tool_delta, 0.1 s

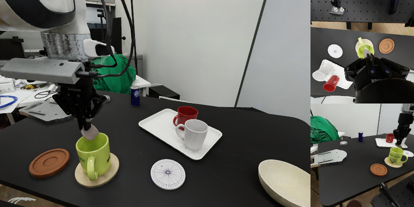R -178 227 334, 0 100 -2, -98 0 20, 11. Camera 392, 1 43 90, 100 -3 0

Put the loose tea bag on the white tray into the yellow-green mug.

R497491495500498501489
